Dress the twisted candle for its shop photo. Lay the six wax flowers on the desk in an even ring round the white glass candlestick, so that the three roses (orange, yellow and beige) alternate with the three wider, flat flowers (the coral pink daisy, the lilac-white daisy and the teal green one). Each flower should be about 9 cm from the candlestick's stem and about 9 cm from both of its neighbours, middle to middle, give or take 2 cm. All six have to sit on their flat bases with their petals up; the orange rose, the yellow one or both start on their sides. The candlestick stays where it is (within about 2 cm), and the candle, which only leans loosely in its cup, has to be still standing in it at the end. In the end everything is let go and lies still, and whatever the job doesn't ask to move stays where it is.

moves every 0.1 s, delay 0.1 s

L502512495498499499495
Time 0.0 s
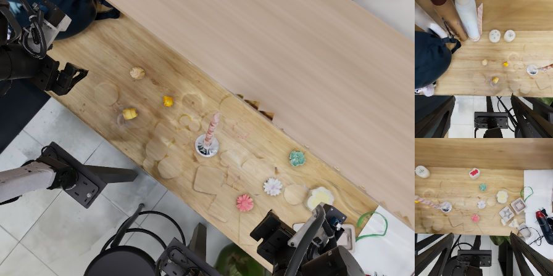C582 R546646226529588538580500440092 L430645312529586542580503440092

L503524491496498499495
L511539486498495498493
L518545483501491497495
L527550482506486497493
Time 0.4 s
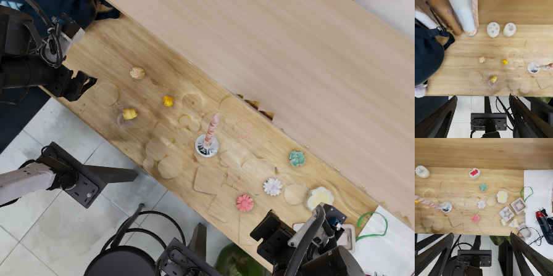C582 R546646226529588538580500440092 L433656309529588538579500439085

L531552486509481497495
L535551490512477496493
L535549495514474495495
L535546498516472495493
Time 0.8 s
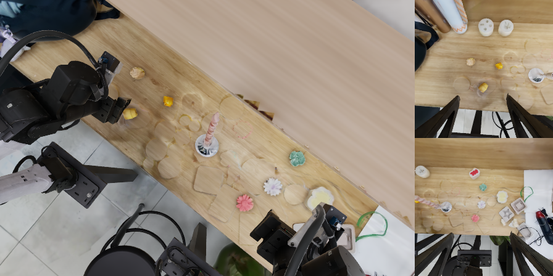C582 R546646226529588538580500440092 L449675303529583548584503445076

L534548499516471495494
L530551500516472496492
L527551501517474495495
L518545504514479495493
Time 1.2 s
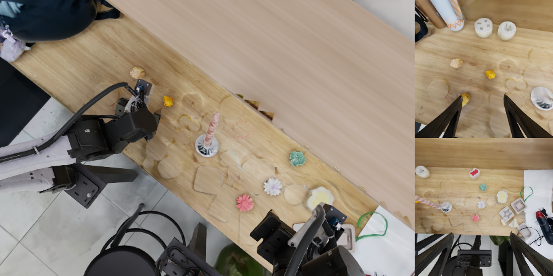C582 R546646226529588538580500440092 L465695299521574564592506462066

L511539505512484494495
L508524512513488491500
L509515515515492490500
L502506512512495495500
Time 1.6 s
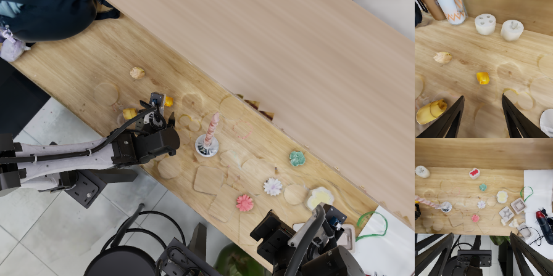C582 R546646226529588538580500440092 L472709300518564575597501476061

L496501507507497500500
L496497504504498501500
L499496503504498500500
L500496503503499500500
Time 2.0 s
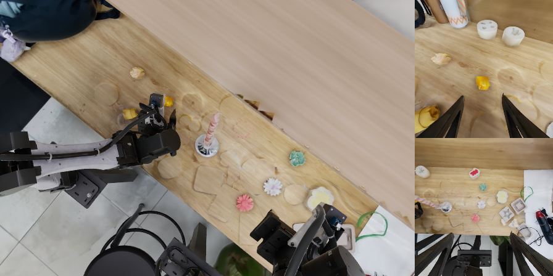C582 R546646226529588538580500440092 L472711302518560578598500478061

L500496502503499500500
L500498501
hold
hold
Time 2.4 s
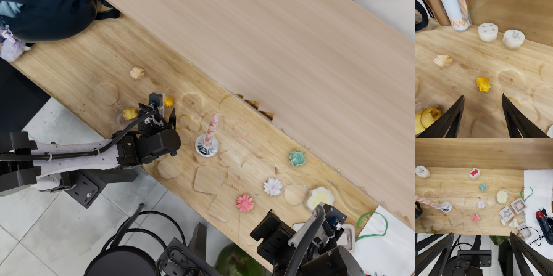C582 R546646226529588538580500440092 L471710303517558580598500479061

hold
hold
L497510504504498503500
L494520508508495506500
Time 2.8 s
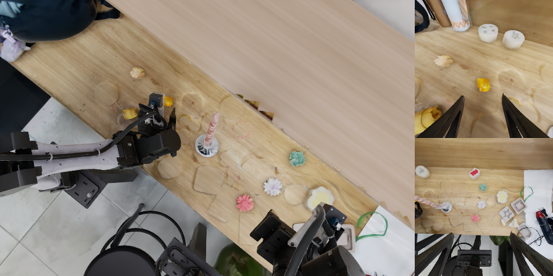C582 R546646226529588538580500440092 L472710303517557581598500480061

L490530511511496509500
L489531514513497508500
L493519514513498504500
L497511514512498502500
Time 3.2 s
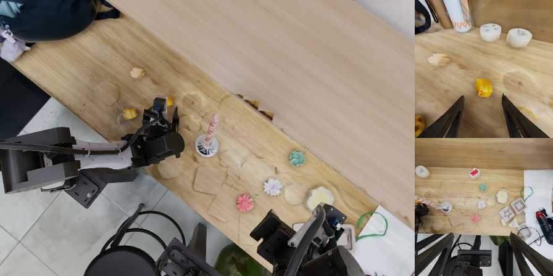C582 R546646226529588538580500440092 L472719306514547587598503483061

L501499512510499498500
L502495510507499497500
L499496507504499499500
L497499506
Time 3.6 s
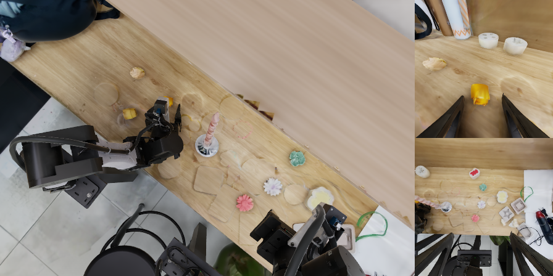C582 R546646226529588538580500440092 L474719309517536592598499482061

L495502505
L495502504
L496502504
L496502504
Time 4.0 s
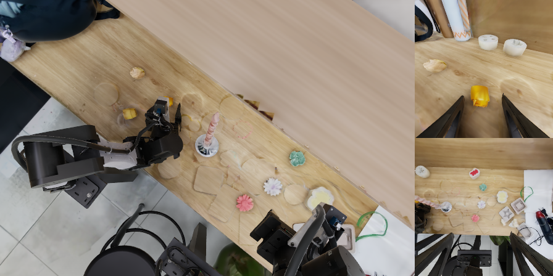C582 R546646226529588538580500440092 L474719309516535592598500483061

L497502503
L499501502
hold
hold
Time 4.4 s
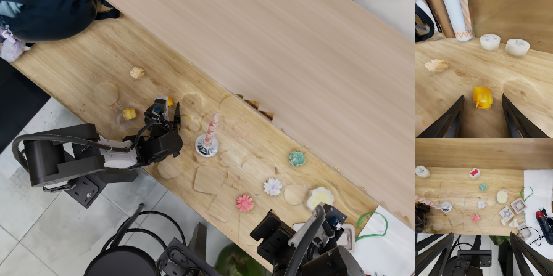C582 R546646226529588538580500440092 L473719310515535592599500484061

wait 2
L501500500500500500460
L501501500500500500460
L501500500500500500461
L501500499499500500473
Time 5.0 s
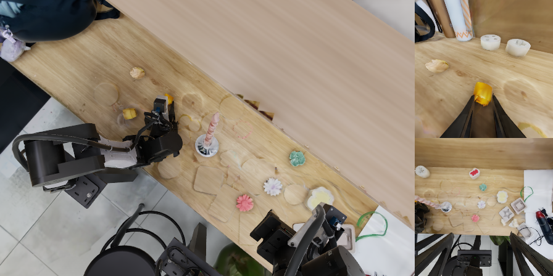C582 R546646226529588538580500440092 L473719310515535592599501484028

L501500499499500500473
L502499500500500499473
L502499500
hold
L502499500
L502499500
L502499500
L502499500
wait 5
L503487500500500498506
L505475501501500496500
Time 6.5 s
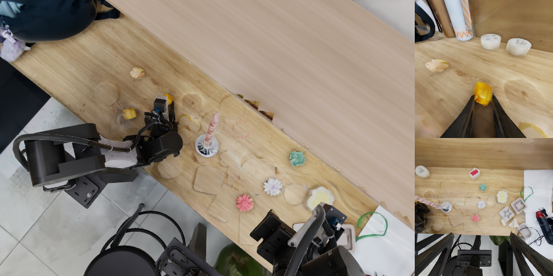C582 R546646226529588538580500440092 L473719310514536592599501484028

L509459502498502492500
L513447504495504488500
L515451505489506489500
L514461506484507492500
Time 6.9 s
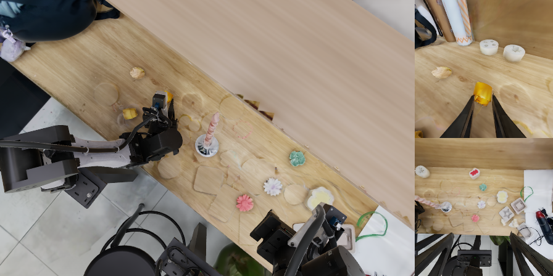C582 R546646226529588538580500440092 L474710310516540590598500483028

L514476503477506495500
L516484500473505496500
L519489498469501494500
L520492495467497493500
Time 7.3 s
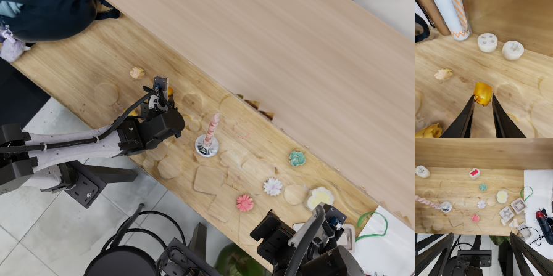C582 R546646226529588538580500440092 L475704311515562577598502480028

L521498492464491493500
L520508489462486494500
L518514484461481494500
L518513482461477493500
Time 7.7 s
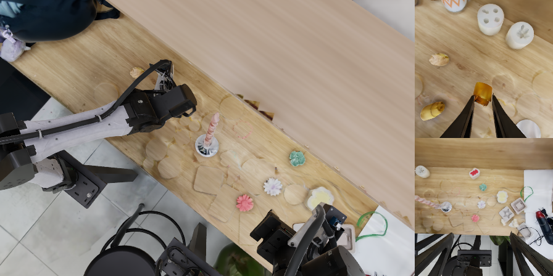C582 R546646226529588538580500440092 L477703309505587549600499491028

L521509480463474491500
L523507479464471490500
L526506477464469488500
L529505477464468487500
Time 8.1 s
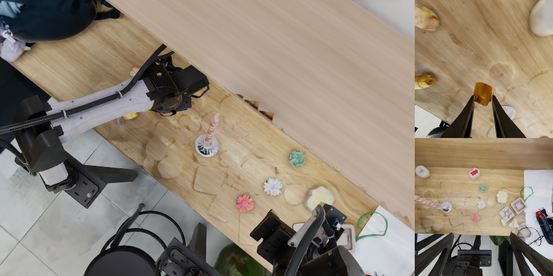C582 R546646226529588538580500440092 L481705304499599514598499518028

L534505477465469486500
L538505476465470486500
L539512477467475487500
L538518479470479488500
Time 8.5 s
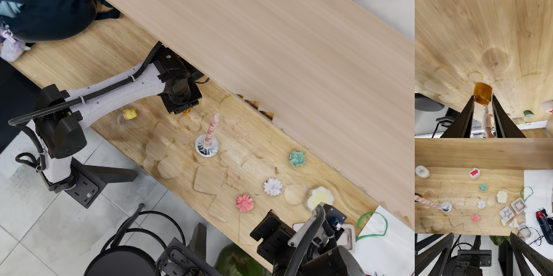C582 R546646226529588538580500440092 L490707299511598483588498548028

L528524485478486491500
L519526492486491493500
L512521496492495494500
L505520498495497496500
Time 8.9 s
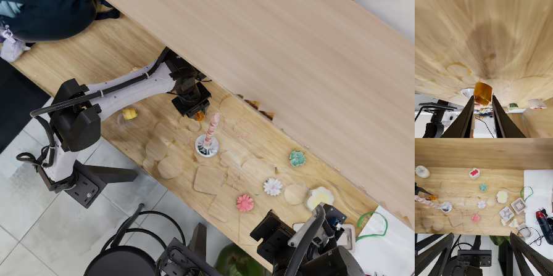C582 R546646226529588538580500440092 L499713296524592469581499559028

L500517496495498499500
L497514496495499501500
L496512496496499501500
L496511496496499501500
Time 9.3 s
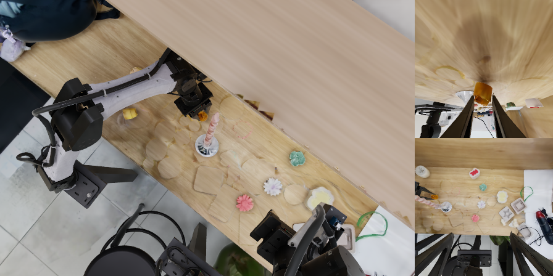C582 R546646226529588538580500440092 L501715297527591469580497560028

L496510496496499501500
L496510496496499501500
L497509497497499501500
L497508497
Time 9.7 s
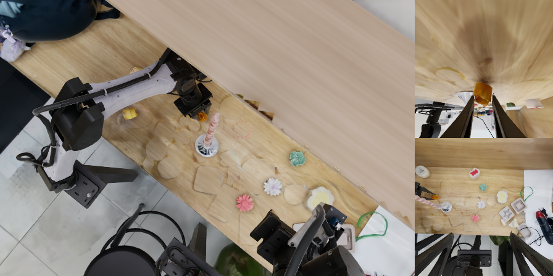C582 R546646226529588538580500440092 L501716296527590467579498561028

L497508497
L497508497
L497508497
L497508497
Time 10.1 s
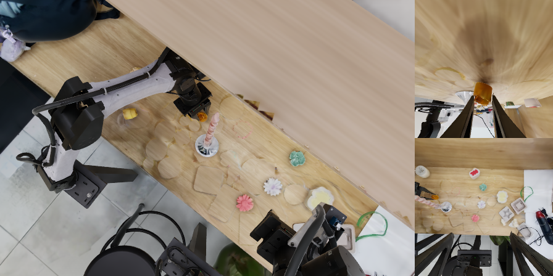C582 R546646226529588538580500440092 L501716296528590466579498562028

L497508498500501503531
L497507498500501503531
L498504499501501502516
L499497500
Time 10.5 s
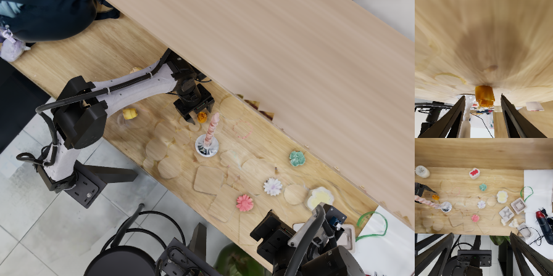C582 R546646226529588538580500440092 L500718296527590465579501562057

L502487503507501502500
L505479505511500504500
L507468506515500505500
L511456509519500504500
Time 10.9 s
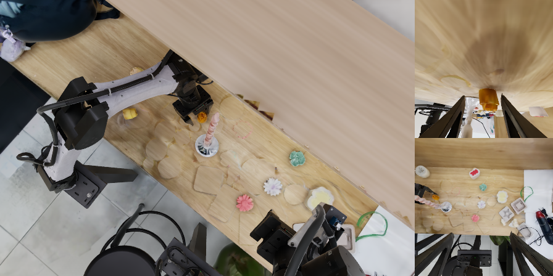C582 R546646226529588538580500440092 L499718295521592467579503561057

L497458510516500504500
L482461510512499504500
L464466515513501504500
L451471520515503505500
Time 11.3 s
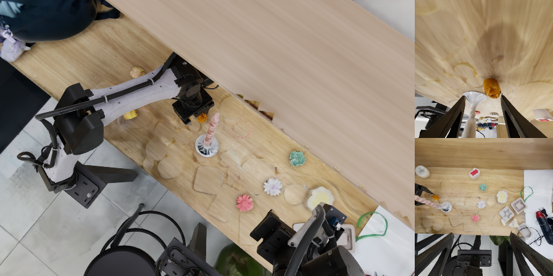C582 R546646226529588538580500440092 L496713295512596476579505561057

L439477531520512507500
L435480539524520509500
L436481541527529511505
L439480543529534511505
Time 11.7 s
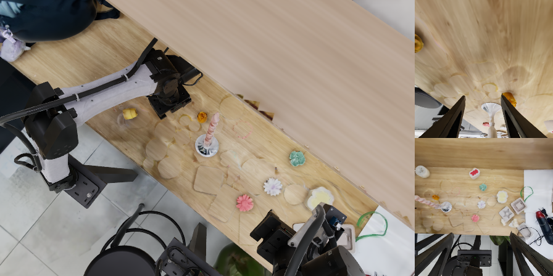C582 R546646226529588538580500440092 L476711301500599488584506554058

L442480542530538511505
L443479542530539511500
L446481540529539509505
L448483538527538508500
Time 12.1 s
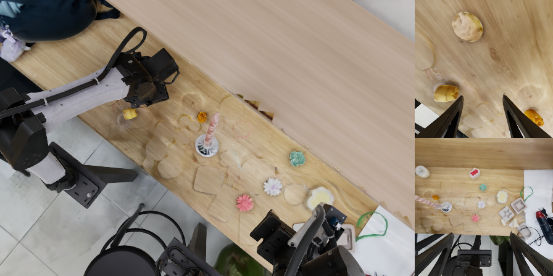C582 R546646226529588538580500440092 L459711312494599516597502525065

L456485534525533507500
L465486531523529505500
L484489530519521503500
L497492530516514501500
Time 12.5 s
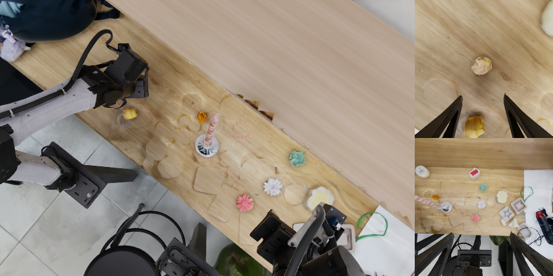C582 R546646226529588538580500440092 L447711322502592540600499497067

L503491522511509501500
L499492512506505502500
L497494506503503503500
L497494506503501502500
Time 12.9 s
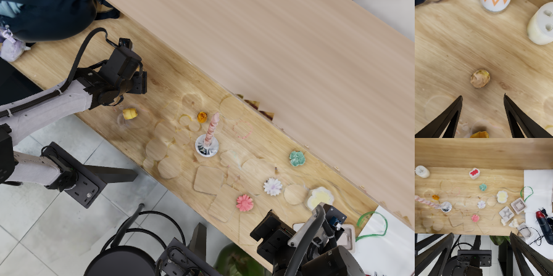C582 R546646226529588538580500440092 L448711327507588547599499488067

L498493506503501501500
L498493506503501501500
L498493505503500501500
L499493504
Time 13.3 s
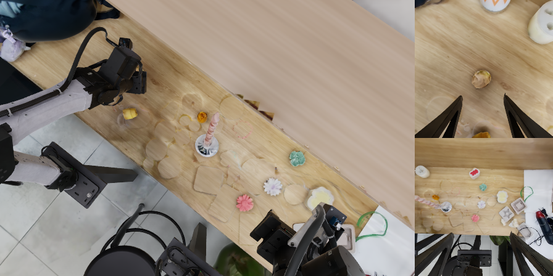C582 R546646226529588538580500440092 L447711328506588548599500487067

L500494504
L501494503
L502494503
L502494502
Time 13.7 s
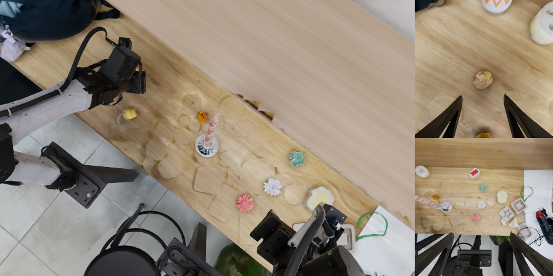C582 R546646226529588538580500440092 L446711328505587549599501487067

L502495502
L502495502
L502495502
L502495502
L502496502
L502497502
L502497502
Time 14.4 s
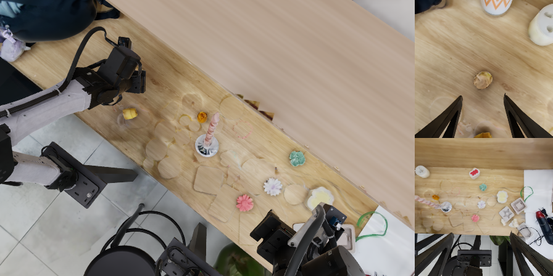C582 R546646226529588538580500440092 L447710328505587549599501487067

L501498501
hold
hold
hold
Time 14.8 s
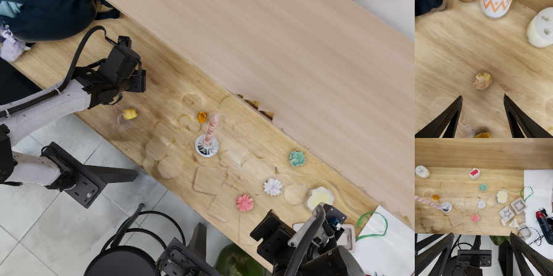C582 R546646226529588538580500440092 L447709329506587550599501487067

hold
L498510501499500501500
L496519503498500502500
L495528506497500502500
L494539505495501504500
L495539503494502504500
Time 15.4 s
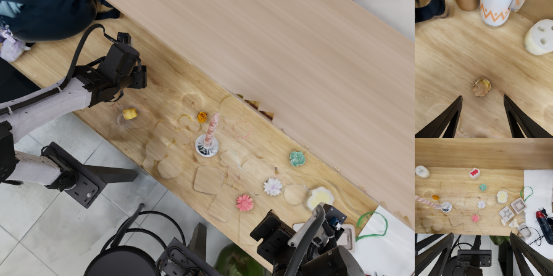C582 R546646226529588538580500440092 L448710333507584553599498489067

L497535500494502503500
L498528497495502502500
L499524495495502502500
L498521493495502502500
